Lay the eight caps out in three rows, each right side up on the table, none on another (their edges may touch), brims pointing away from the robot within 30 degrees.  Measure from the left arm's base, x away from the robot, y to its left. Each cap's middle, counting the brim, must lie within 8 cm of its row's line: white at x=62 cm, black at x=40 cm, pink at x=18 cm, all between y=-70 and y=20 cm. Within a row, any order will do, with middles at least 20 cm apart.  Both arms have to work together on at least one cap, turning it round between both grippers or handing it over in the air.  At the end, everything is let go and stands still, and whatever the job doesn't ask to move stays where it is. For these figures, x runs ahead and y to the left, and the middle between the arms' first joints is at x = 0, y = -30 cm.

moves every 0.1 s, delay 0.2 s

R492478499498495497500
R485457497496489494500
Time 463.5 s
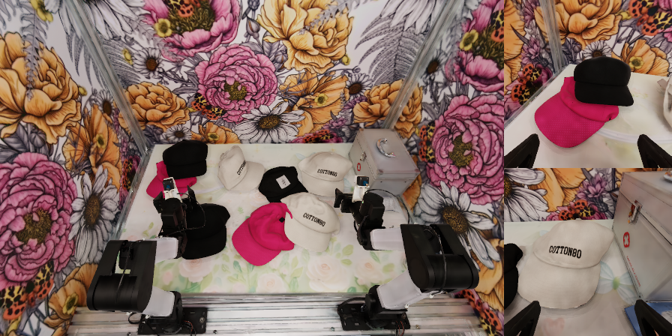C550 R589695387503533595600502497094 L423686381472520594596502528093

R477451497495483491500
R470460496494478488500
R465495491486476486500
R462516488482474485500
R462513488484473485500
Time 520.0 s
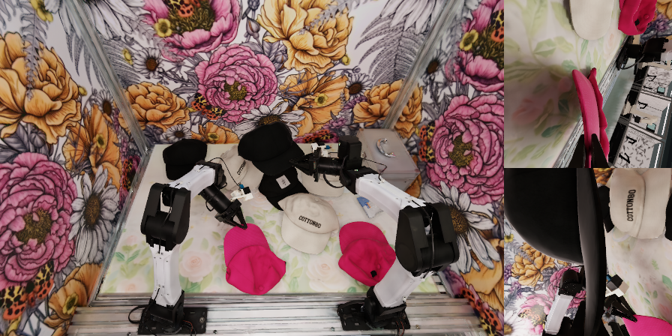C550 R528659390409522534516597481005 L488693345568554451546416472006

L486539515510506504500
L487539514511507505500
L487539513512507506500
L487538512511507506500
L487539511511507506508
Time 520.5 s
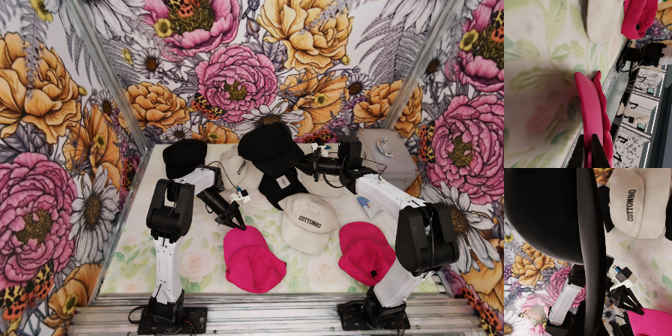C550 R528659390409522534516597481005 L487700347571550450544413477008

L486539510511507506500
L486539509511507507500
L486536507510507507500
L487537507509507508500
L486538507509507508508
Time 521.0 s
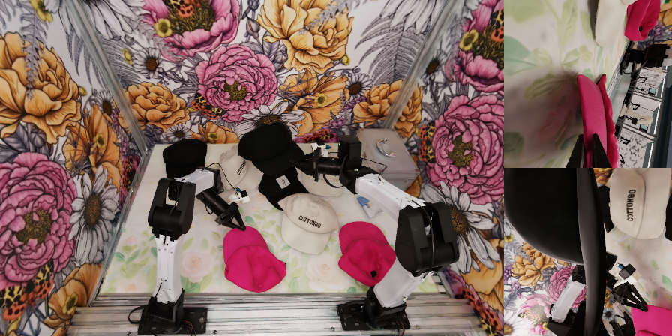C550 R528659390409522534516597481005 L487703348572550452543413475009

L486540507509507508500
L485541506509507509500
L486537505508507509500
L486534504508507509500
L486532504508508509518
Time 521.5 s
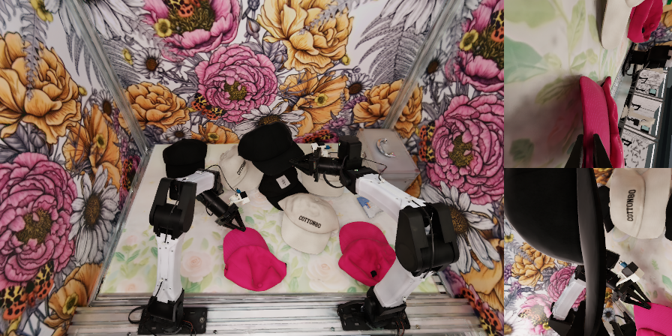C550 R528659390409522534516597481005 L487706349573549452542413475010

L486532504508508509518
L489526503506506507512
L493515502503503504500
L496508501
L498503500
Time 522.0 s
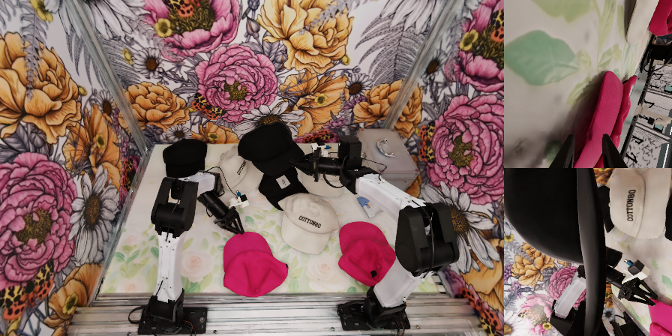C550 R528659390409522534516597481005 L484714350566558452547418466028

hold
hold
hold
hold
hold
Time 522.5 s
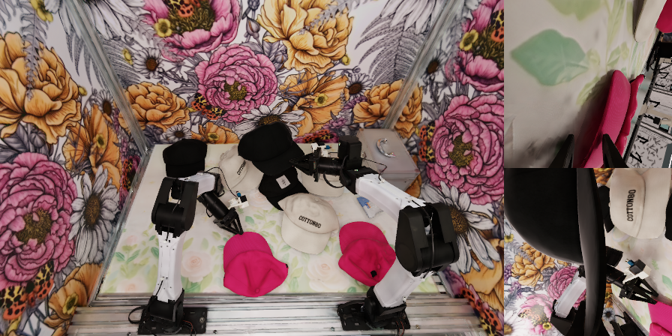C550 R528659390409522534516597481005 L483715350564559452548420465028

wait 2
L489496507
L478492515
L475479519
L478466518503502500500
L486461510502503500500
L486456503504501500500
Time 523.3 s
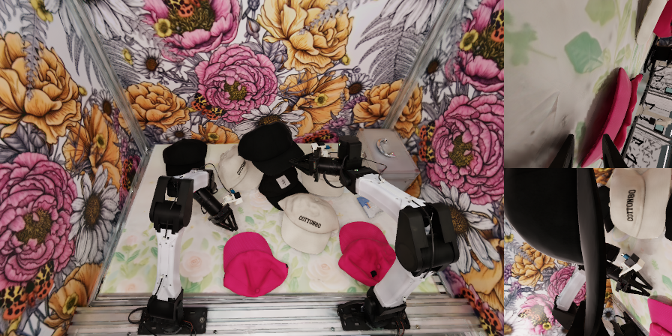C550 R528659390409522534516597481005 L477714355566558453548419467028

L483452500505498501500
L481453501507497501500
L474454504512494501500
L468460504515492501500
L467467504516492501500
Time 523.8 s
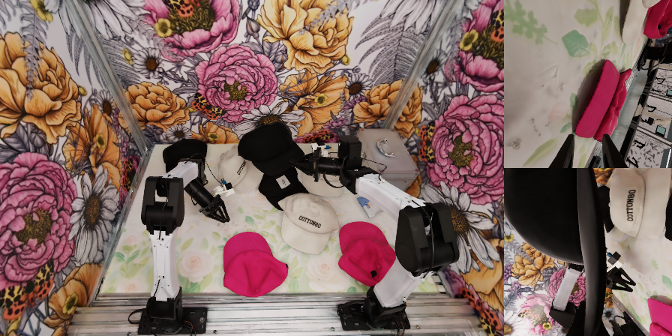C550 R528659390409522534516597481005 L470703358567560457550420466028

L479474502521497500500
L495479502526504499500
L505482500530508498500
L509482502534510498500
L509482504535511498500
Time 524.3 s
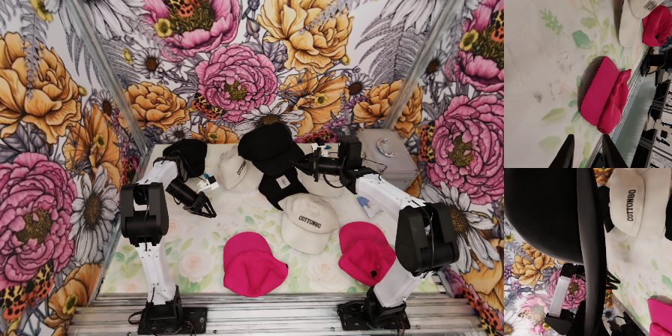C550 R528659390409522534516597481005 L460696358570566473553426458028

L509481506536511498500
L510481508536511497522
L510481507536510497522
L511480507537510496512
L512478508537510496500
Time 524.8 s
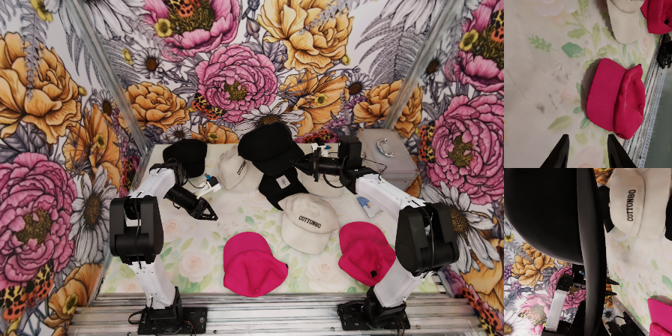C550 R528659390409522534516597481005 L461693356569571488546444431043

L513477509538511495500
L514475510538511494500
L514475509537511494500
L514474509538511494500
L514473509538512494500
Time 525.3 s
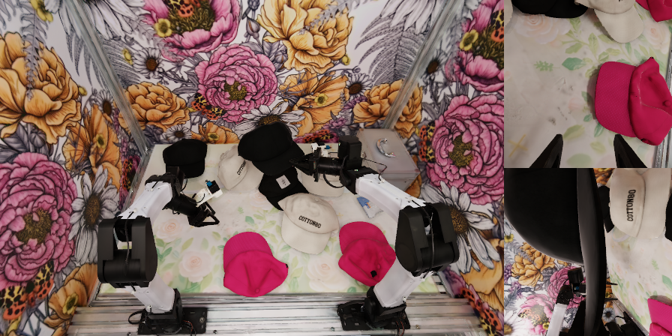C550 R528659390409522534516597481005 L463692354569572505537471412049

L514472508538512494500
L515471508538512493500
L515470508538512493500
L515469507539513493500
L515468507539513494500
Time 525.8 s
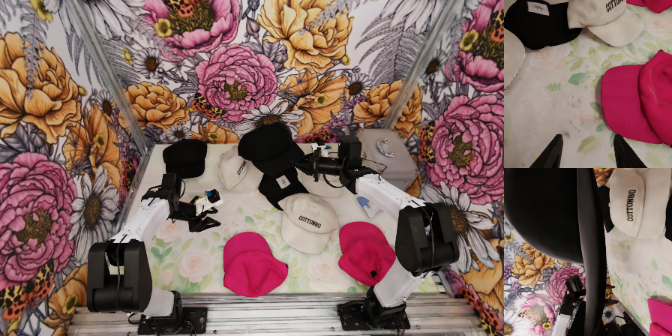C550 R528659390409522534516597481005 L465690353573566520526501403049

L515468506539513494500
L515467506539513494500
L515467505539513494500
L515466504540513494500
L515465503540513494500
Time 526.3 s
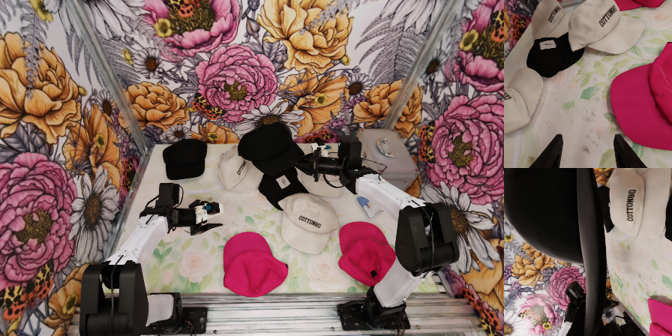C550 R528659390409522534516597481005 L468687353578554532515533407049

L514464503540513494500
L514463503541513494500
L514463501541513495500
L514463500541513495500
L513461499541513495500
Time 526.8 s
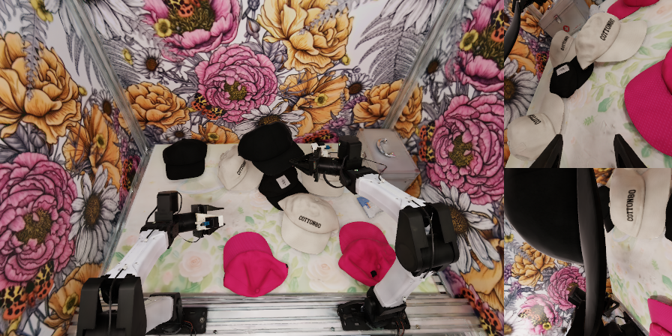C550 R528659390409522534516597481005 L470684353583539539508562422049

L513461498541514495500
L513462497542514495500
R490504488500494502496 L512463496540513496500
R480508477500488503496 L512466496538512496500
R477510472499486504496 L510467495533510497500
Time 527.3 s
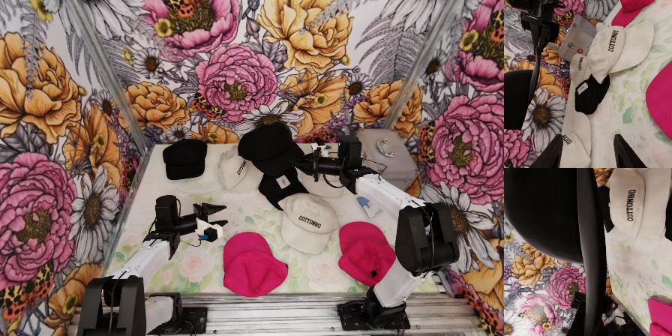C550 R528659390409522534516597481005 L473680353589522540503585447049

R471512465498482505496 L510468495533510497500
R470510464499481505496 L509469494531510497500
R472510466499481506496 L509472493529510498500
R480508475498486504496 L508473493524508498500
R484508478498488504496 L508474492522507498500
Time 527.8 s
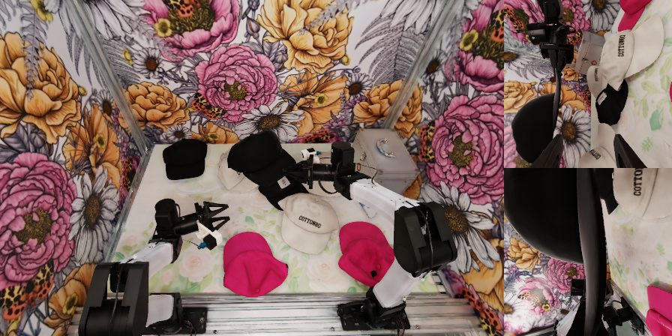C550 R520662381404518520515598484005 L475676353593509536502596473049

R486507480498489503496 L507477493519506498500
R486508479498489503496 L507480493517506498500
R486508481497490503496 L506480493516505498500
R488508483497491502496 L506480493514505499500
R490507485497492502496 L505481493513504499500
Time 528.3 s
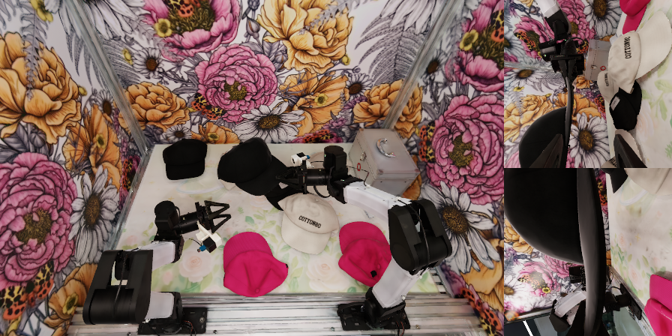C550 R515664375401514508513598486005 L476674352595502532502599489049

R491507485497493502496 L505482494512504499500
R491507485497493502496 L505483495512504499500
R491508485497493501496 L505485494511504499500
R492507487497494501496 L505485494510503499500
R494507490497495500496 L505485495509503499500
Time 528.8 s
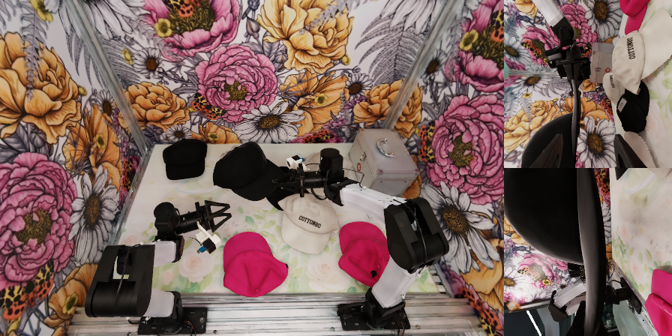C550 R512665372401512501512598487005 L477672352595499530502600497049

R496506491497496500496 L504486495507502499500
R497506493497497500496 L504487495506502499500
R497506493497497500496 L504487495506502499500
R497506493497497500496 L503488496505502499500
R497506494497498500496 L502490497504501499500
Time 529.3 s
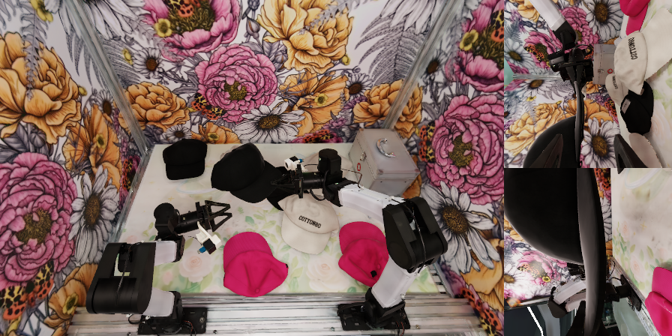C550 R511665371401512499512598487005 L478671351596498528502600501049

R498505495497499500496 L501493499503500499500
R500502498 L500495500
L500499501
hold
hold
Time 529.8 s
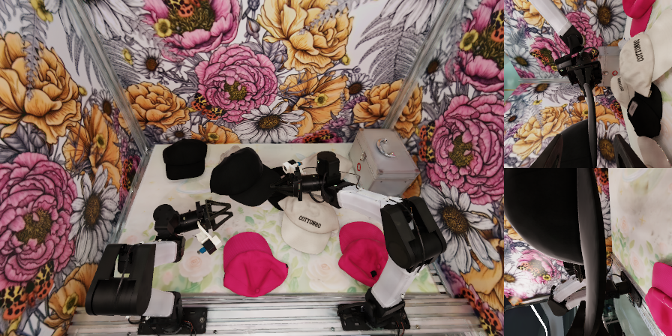C550 R510667369401512497512598484005 L478668350596496527503600505049

hold
hold
L512500505
L523500509498498501500
L530499513498497501500
L526498519499494501500
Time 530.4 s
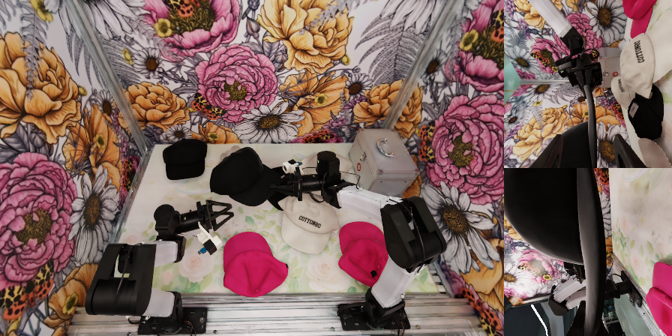C550 R510666369401511496512598484005 L481668349597496525503600505049

L518497520500493501500
L514499519500494501500
L512501517499495501500
L511502515500496501500
L510501513500496501500
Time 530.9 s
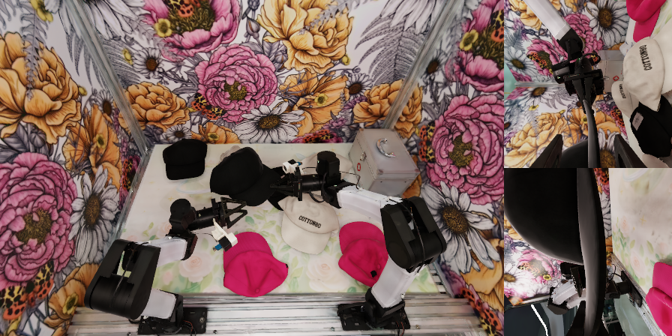C550 R510666369401511496512598484005 L491667352597496525503600503049

L507500512501496501500
L506499511501497501500
L507499511501497501500
L508500511
L508500510
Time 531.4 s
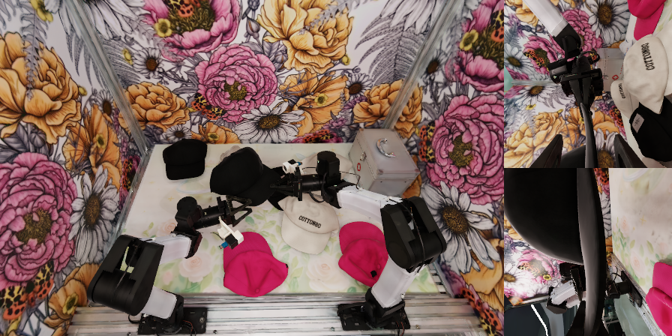C550 R510666369401511496512598484005 L494668353596497527502600502049

L504500509
L502499508
L501499508501498501492
L501499507502498500492
L501499507502499500484
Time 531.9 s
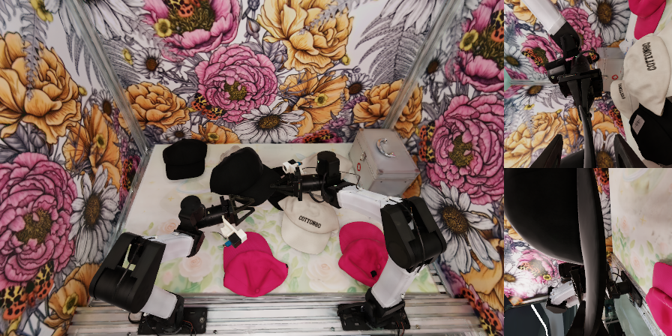C550 R510666369401511496512598484005 L496668354596498528502600501048

L501498506502499500484
L501497505502499500484
L500496503502499500484
L500498502501499500485
L500500500501500500488
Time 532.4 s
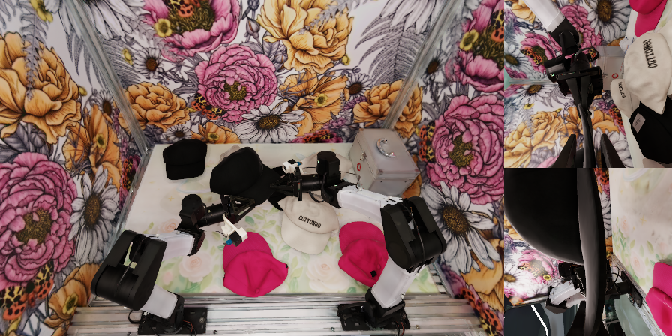C550 R510666369401511496512598484005 L496668356596498529502600502021

L500500500500500500491
L500501500500500500493
L500501500500500500495
L500501499499500500495
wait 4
R500500500500500500540
R500500500500499500540
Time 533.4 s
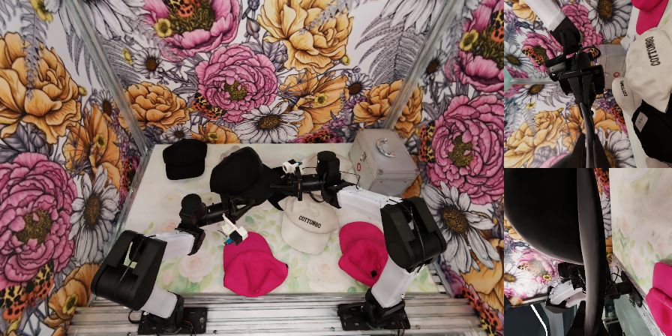C550 R510666369401511497512598484005 L496667356596497529502600503008

R500500500500500500531 L500502500499500501494
R499500500500500500505 L499501500500500500495
L499499500501500500495
L499498500
L500498500
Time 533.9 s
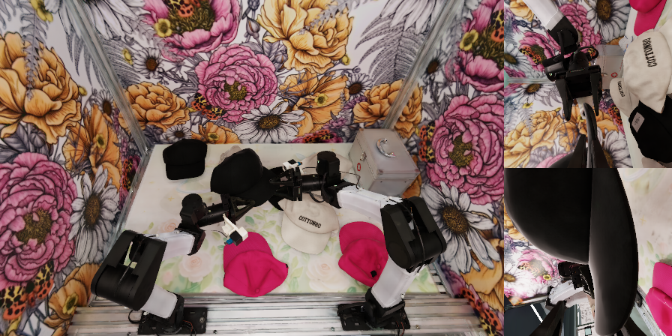C550 R510666369401511496512598484047 L496668356596498529501600501007

L499498500
R509499493 L499498500
R519499485 L500498500
R529499475 L500498499
R536498469 L500498499
R527499475
R524502475
R523505474498497500500
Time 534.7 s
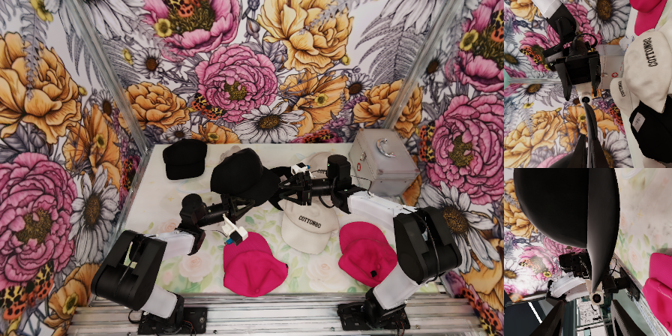C550 R518665363401511498511598486047 L496668356596498529501600502007

R519507479497498499500 L490503506499492500494
R511505484497498500500 L479506512497484500494
R504505489498498500500 L471509517495477500494
R502506492497498500500 L466508523495473500495
R502505493497498500500 L464508526494471500494
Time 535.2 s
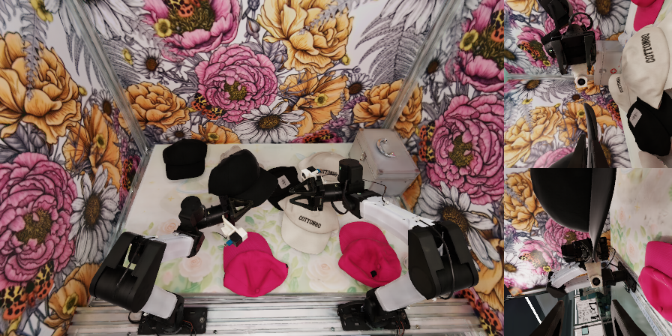C550 R525664358401511498511599487047 L494670357594499535501600501007

R502504494 L463512527493470500494
R502504495 L462514526492470500495
R502502497 L462514526491470500495
R501501498 L461514526491469500495
L459513525492469500495
